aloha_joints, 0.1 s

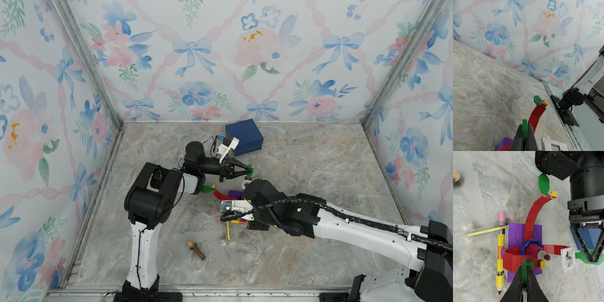R joints 60 84 65 -32 13 -34, 233 17 166, 50 41 -77, 86 -13 49, 3. L joints -19 123 64 66 79 -37, 369 1 164, -15 -99 2, -85 14 51, 4. Camera -119 70 881, 62 0 -78, 0 -100 0
[-0.337, 2.143, 1.115, 1.146, 1.386, -0.639, 0.04, 1.042, 1.470, 1.140, -0.564, 0.229, -0.595, 0.04]

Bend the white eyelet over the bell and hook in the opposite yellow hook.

[-0.344, 2.074, 1.055, 1.168, 1.400, -0.549, 0.00, 1.042, 1.471, 1.141, -0.567, 0.228, -0.591, 0.00]
